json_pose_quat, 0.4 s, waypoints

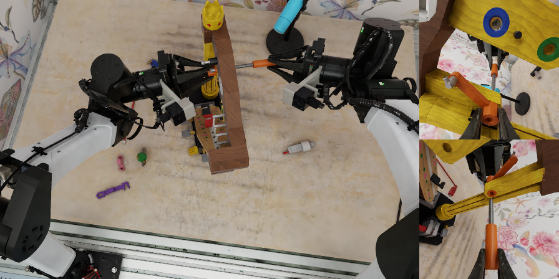R 474 -87 234, 17 96 -21, 44 12 89, 14. L 436 46 235, 32 -94 5, -36 -17 -92, 19. Camera 159 1 764, 25 4 -97, 13 -99 -1
{"right": {"position": [0.474, -0.087, 0.234], "rotation": [0.081, -0.228, -0.743, -0.624], "gripper": 0.014}, "left": {"position": [0.436, 0.046, 0.235], "rotation": [0.026, 0.248, -0.645, 0.723], "gripper": 0.019}}

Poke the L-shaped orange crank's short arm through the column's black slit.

{"right": {"position": [0.473, -0.080, 0.236], "rotation": [0.081, -0.229, -0.742, -0.624], "gripper": 0.000}, "left": {"rotation": [0.024, 0.252, -0.644, 0.722], "gripper": 0.000}}
